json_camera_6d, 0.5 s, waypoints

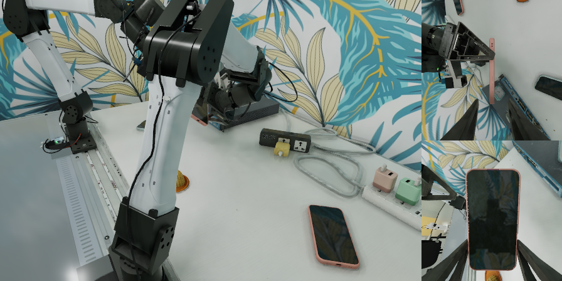R -30 -88 760, -70 16 70, 68 45 58, 74. L -96 -186 769, 66 69 29, -72 46 52, 46. Camera 432, 0 -88 -48
{"right": {"position": [-0.030, -0.088, 0.760], "rotation": [0.219, -0.880, 0.420, 0.683, 0.446, 0.579], "gripper": 0.074}, "left": {"position": [-0.096, -0.186, 0.769], "rotation": [-0.225, 0.555, -0.801, -0.718, 0.461, 0.522], "gripper": 0.046}}

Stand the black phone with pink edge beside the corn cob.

{"right": {"position": [-0.030, -0.088, 0.760], "rotation": [0.214, -0.884, 0.415, 0.689, 0.438, 0.577], "gripper": 0.033}, "left": {"position": [-0.068, -0.156, 0.784], "rotation": [-0.222, 0.557, -0.800, -0.719, 0.461, 0.520], "gripper": 0.045}}
